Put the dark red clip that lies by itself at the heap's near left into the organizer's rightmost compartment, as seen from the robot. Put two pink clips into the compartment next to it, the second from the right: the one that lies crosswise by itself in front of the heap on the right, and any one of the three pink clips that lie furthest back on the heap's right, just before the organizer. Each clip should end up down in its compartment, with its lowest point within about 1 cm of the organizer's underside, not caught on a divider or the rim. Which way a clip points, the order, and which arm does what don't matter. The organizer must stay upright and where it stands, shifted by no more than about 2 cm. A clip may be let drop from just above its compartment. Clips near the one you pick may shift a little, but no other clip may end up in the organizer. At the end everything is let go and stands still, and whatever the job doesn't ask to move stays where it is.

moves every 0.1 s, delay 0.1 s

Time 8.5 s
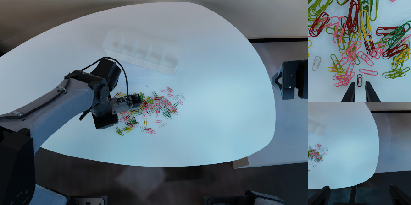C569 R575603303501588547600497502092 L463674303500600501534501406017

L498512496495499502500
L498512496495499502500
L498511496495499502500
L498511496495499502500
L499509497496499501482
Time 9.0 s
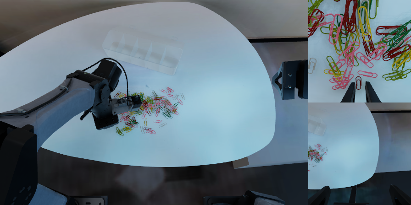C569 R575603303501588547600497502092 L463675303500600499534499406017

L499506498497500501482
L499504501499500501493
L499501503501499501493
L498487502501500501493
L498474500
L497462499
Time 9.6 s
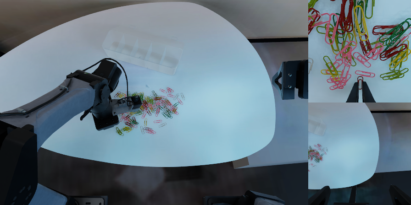C569 R575603303501588547600497502092 L463675302500600498534498406007

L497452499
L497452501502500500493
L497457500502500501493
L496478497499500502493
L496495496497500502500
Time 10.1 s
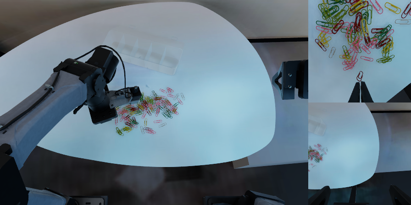C569 R575603303501588547600497502092 L464662304502600502534502406002

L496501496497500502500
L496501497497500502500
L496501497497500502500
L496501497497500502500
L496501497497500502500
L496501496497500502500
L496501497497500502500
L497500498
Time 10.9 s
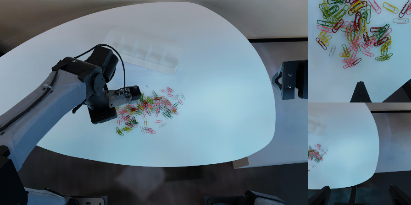C569 R575603303501588547600497502092 L464661303501600501534501406000

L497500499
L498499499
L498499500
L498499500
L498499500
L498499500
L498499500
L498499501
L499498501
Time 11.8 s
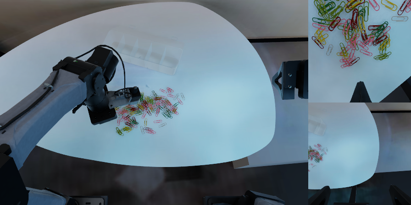C569 R575603303501588547600497502092 L464661303501600499534499406000

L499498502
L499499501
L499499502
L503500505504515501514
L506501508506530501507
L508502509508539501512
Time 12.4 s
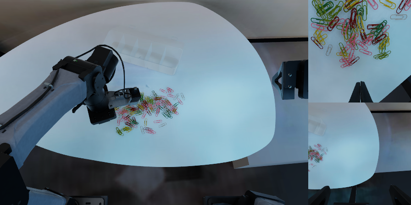C569 R575603303501588547600497502092 L463661303500600499528499404005

L509503511509542500506
L511504510510543500506
L512504508510543500500
L513503508510543500500
L513502509510543499500
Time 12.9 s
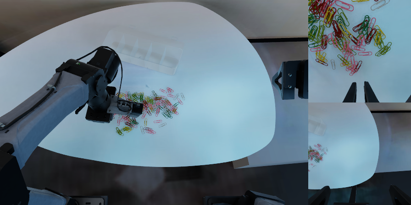C569 R575603303501588547600497502092 L465663305501600504482504402014

L512508507508542500500
L511516504505540500500
L509518500501527501500
L506519499498514501500
L506515498498507500500
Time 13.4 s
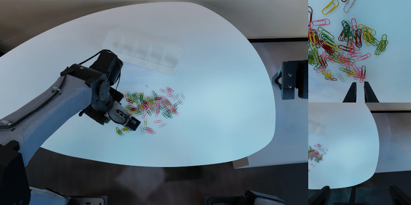C569 R575603303501588547600497502092 L466667306502600506444506417014

L506509498500504499500
L506504499502503498500
L506503499501502498500
L506503498
L506503498
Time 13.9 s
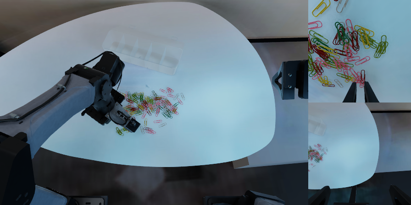C569 R575603303501588547600497502092 L466669306501600505442504419014

L506503498
L506503498
L506503498
L506503498
L505503498
L505502499
L504500500
L503500500
L503500499
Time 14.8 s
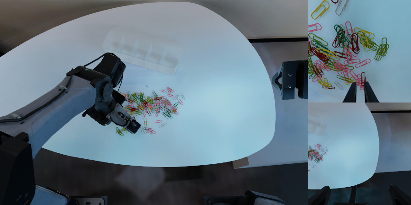C569 R575603303501588547600497502092 L467670306501600505441505419014

L503500499
L503500499
L503500499
L502499499
L502499499
L502500499
L502499499
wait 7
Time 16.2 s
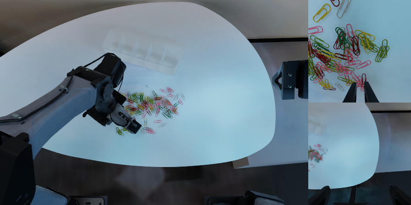C569 R575603303501588547600497502092 L467670306502600505441505420014

hold
L501504499499501501500
L502508497498501502500
L501508497498501502500
L499507498
L498507499
L498507500
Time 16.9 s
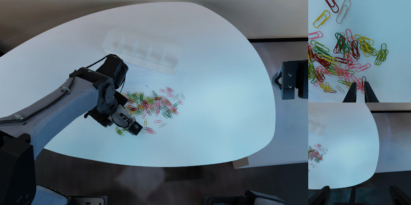C569 R575603303501588547600497502092 L468670305502600504439505421014

L498506500
L498506500
L498506500
L498506500
L498506500
L498505500
L498502501
L498500501
L498500501
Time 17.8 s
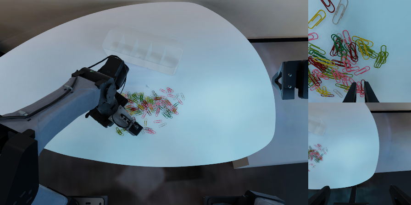C569 R575603303501588547600497502092 L468672304501600503439503421014

L498500501
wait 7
L497502501499499501500
L496504500
L496506499498499501500
L498506499497500501500
L497509498496500502500
L497510497496500502500
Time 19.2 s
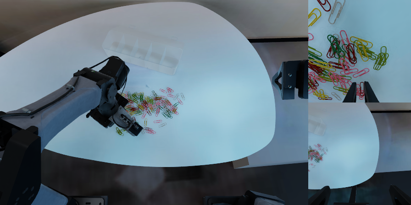C569 R575603303501588547600497502092 L468674304500600501439501421014

L497510497496500502500
L497510496495500501500
L497510496495500501500
L498510496496500501500
L498510496496500501500
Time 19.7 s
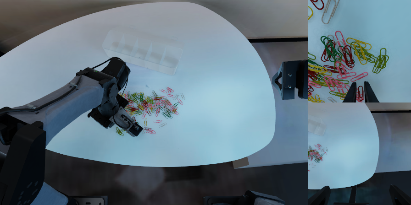C569 R575603303501588547600497502092 L468675304499600499439499421014

L498510496496500501500
L497510496496500501500
L497510496496500501500
L498510496496500501500
L498510496496500501500
L497510496496500501500
L497510496496500501500
L498510496496500501500
L497510496496500501500
L498510496496500501500
L497502500499500501500
L497493503503500500500
L496494504
L496494504503499500500
L495494504
L494494504502498500500
L494494504502498500500
L495494503
L497494503
L497494503
L497494503
L497494503
L497494503
L497494503
L498494502
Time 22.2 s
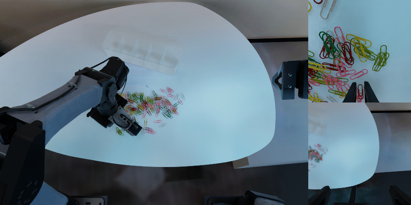C569 R575603303501588547600497502092 L467675304498600499440498420014

L499494502
L500494501
L500495501
L500495501
L500495501
L500495501
L500495501
L500496501
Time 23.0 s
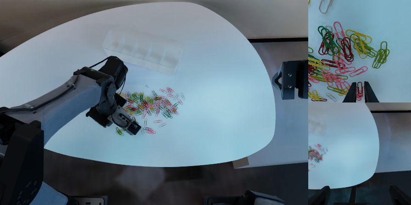C569 R575603303501588547600497502092 L466674305498600500441499419014

L500497500
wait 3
L503500498500501499500
L506500497499502499500
L505500497
L505501496
L504502496
L504503496
L503506495497502500500
L503509494496502501500
L503512493495502501500
L502515492494502502500
L501514492494501502500
L502514492494501502500
L502512493495501501500
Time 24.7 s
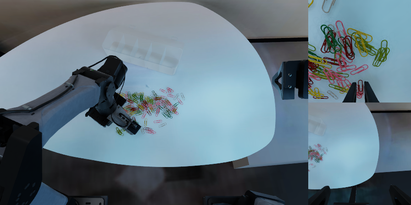C569 R575603303501588547600497502092 L466674305498600501441500419014

L502512493495501501500
L502512493495501501500
L502512493495501501500
L502512493495501501500
L502512493495501501500
L502510494496501501500
L502508494496501501500
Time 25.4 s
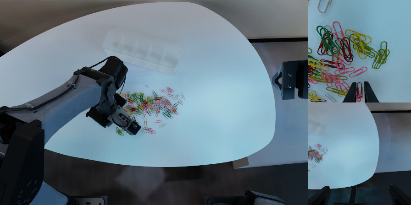C569 R575603303501588547600497502092 L466675305498600500441498419014

L502508494496501501500
L502508494496501501500
L502508494497501501500
L502508494497501501500
L502508494497501501500
L502508494497501500500
L502508494497501500500
L502508494497501500500
L502508494497501500500
L502508494496501501486
L502509494496501501486
L503507496497501500493
L503506496498501500493
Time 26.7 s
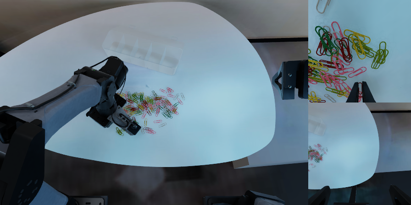C569 R575603303501588547600497502092 L465675304497600499441497419007

L502490496499500500493
L501474495500500500493
L500463493
L501452493
L503449497504500498493
L504452499504500498493
L502473499
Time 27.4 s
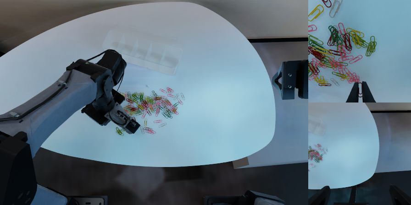C569 R575603303501588547600497502092 L466665304497600499441498420007

L501492498499500500493
L500498497
L501497497
L501497497
L501497497
L501497497
L501497497
L501497498
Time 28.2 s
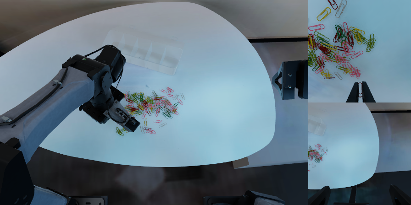C569 R575603303501588547600497502092 L466662304497600499441498420007

L501497499
L502497500
L502498502
L502498502
L502498502
L502497502
L512490511503499498493
L522483520504499497493
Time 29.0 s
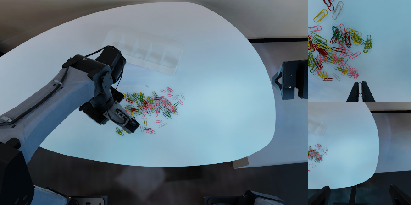C569 R575603303501588547600497502092 L466662303497600498440496420007

L537475535507498494493
L545473543508498493493
L551472548510498491493
L554472551511498490493
L559477557514498488493
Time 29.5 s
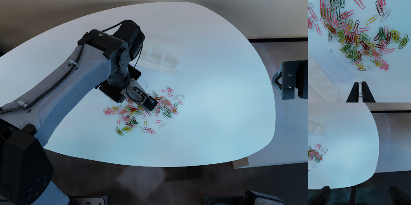C569 R575603303501588547600497502092 L481651319504599510440510421007

L563482564516498487493
L562492563515498487493
L561496562515498487493
L554499556513498488493
L549499551512498489493
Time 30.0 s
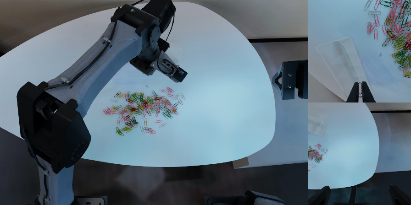C569 R575603303501588547600497502092 L502647341514596525442528424007

L539506540508498492493
L531515531504499495493
L519523519501499498493
L511527511498499500493
L505518507500499499493
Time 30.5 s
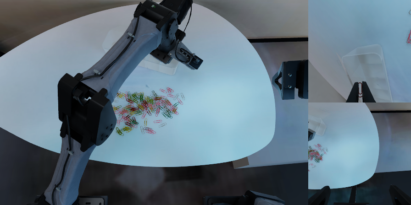C569 R575603303502588547600497502092 L514653353518594530444535425007

L506506511503499497493
L506498511505499496493
L506498511504499496493
L506498511504499496493
L506498511505499496493
L506497511505499496493
L506498511504499496493
L506497511505499496493
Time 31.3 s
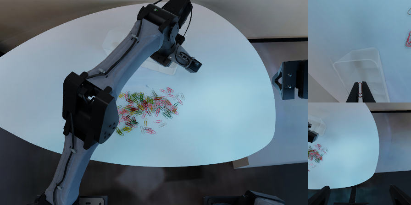C569 R575603303502588547600497502092 L514657352517595528443532424007

L506496511505499496493
L506496511505499496493
L506496511505499496493
L506496511505499496493
L506497511505499496493
L505497510504499496493
L504496508503499497493
L503495507503499497493
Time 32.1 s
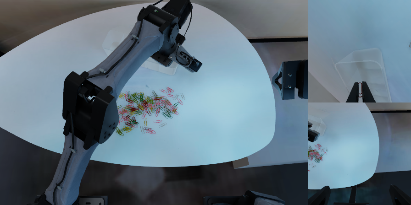C569 R575603303502588547600497502092 L514657353518594529443534425007

L503495506503499497493
L503495506503500498493
L503495506503500498493
L503494506503500498493
L503494506503500498493
L503494506503500498493
L503494506503500498493
L503494506503500498493
L503494506503500498493
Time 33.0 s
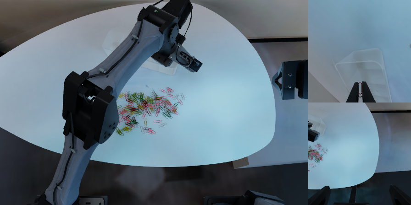C569 R575603303502588547600497502092 L515657354518594529444534425007

L502495505502500498493
L502495504
L501496503
L501496503
L501496503
L501496503
L501497502
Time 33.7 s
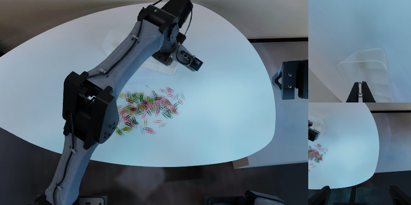C569 R575603303502588547600497502092 L515657354519593531444536425007

L500498502
L500498502
L500498502
L500498502
L501498502
L501498502
L501498502
L500498502
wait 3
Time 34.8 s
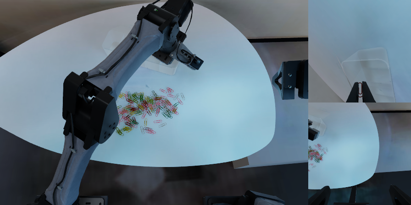C569 R575603303502588547600497502092 L516655355519593532444537426007

L500503498
L500503498
L500503498
L499507498
L499511498498500501493
L499511498498500501514
L499511498498500501509
L499511498498500501507
L499511498
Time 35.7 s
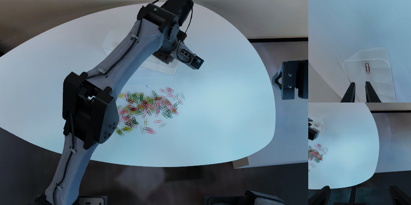C569 R575603303502588547600497502092 L516655355520593532444538426017

L499511498
L499511498
L499511498
L499511498
L499510498
L496496491495495502500
L494480485493490502500
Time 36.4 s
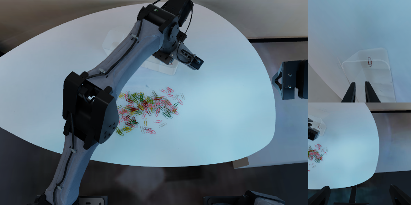C569 R575603303502588547600497502092 L516656355520593532445537426017

L492461472494481497500
L490449458495474493500
L485465437491470494500
L485469429492468494500
L483479427492467495500
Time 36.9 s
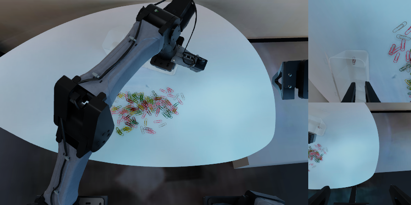C569 R575603303502588547600497502092 L513652341515596523464527411017

L482489431492467495500
L483495437493468496500
L485495440493469495500
L491500452495473495500
L494507462496476495500
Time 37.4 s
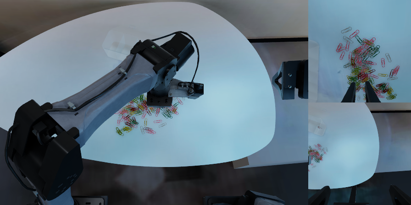C569 R575603303502588547600497502092 L506655312508599511498511401017

L496527476496483498500
L496543484494489502500
L497535491495494503500
L498526495496497504500
L499513496498499503500
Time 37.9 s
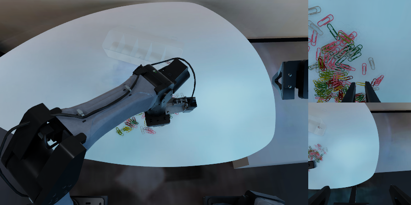C569 R575603303502588547600497502092 L503668303504600504515503401017

L499503497
L499499496
L498499496
L498499495
L498499495
L498499495
L498499495
L498499495
L497499496
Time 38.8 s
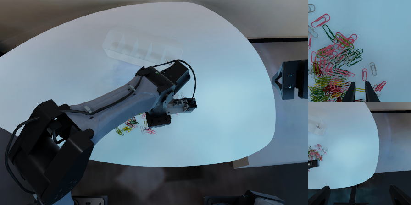C569 R575603303502588547600497502092 L503670303504600503516503401017

L497499497
L497498498
L497498499
L495506497498500503500
L494514495496500505500
L493517495495500505500
L493516495495500505500
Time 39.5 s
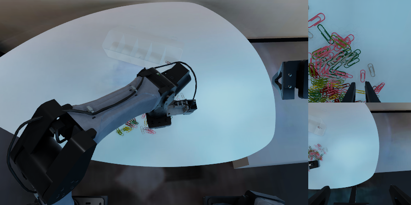C569 R575603303502588547600497502092 L503672302502600502516501401017

L494511496496500504500
L495509496497500503500
L494509496497500503500
L494511495497500504500
L493514495496500505500
L492516494495500505500
L493516494495500505500
L493516494495500505500
L493513495496500504483
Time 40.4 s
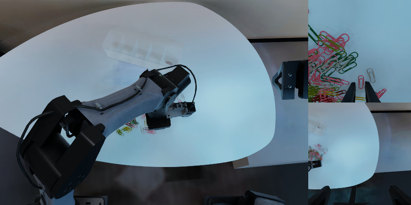C569 R575603303502588547600497502092 L502675301500600499516499401016

L494509496497500503483
L495506500499500503493
L495503502501500502493
L496485502502500501493
L497467502503500499493
L496456502
L496445502
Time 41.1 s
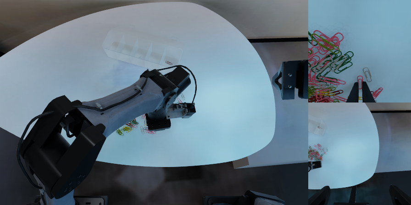C569 R575603303502588547600497502092 L502674300500600497516497401007

L498442505504500498493
L498445505504500498493
L496470502502500501493
L494491499500500503493
L493497498
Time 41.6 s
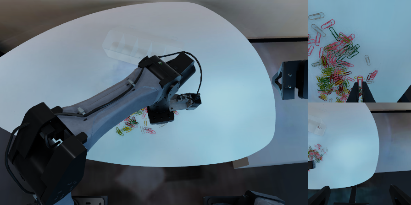C569 R575603303502588547600497502092 L504662302503600500516499401007

L493496499
L493496499
L494496499
L493496499
L493496499
L493496499
L493496499
L493496499
L494496499
L496496500
L498496501
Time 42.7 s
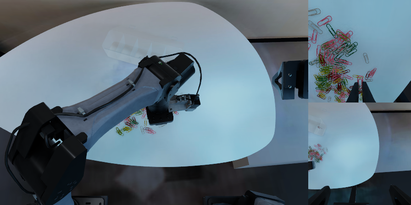C569 R575603303502588547600497502092 L503662301501600498516498401007

L499496502
L499496502
L500496502
L500496502
L500496502
L501496502
L501496502
L501496502
L501496502
L498490512502502499493
L496483522504504500493
L497474541508506498493
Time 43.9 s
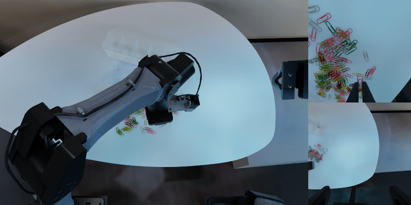C569 R575603303502588547600497502092 L503660302500600499515499401007

L495472555511506497493
L494476566512506496493
L495480569513507496493
L500487576515508495493
L505491582517508494493
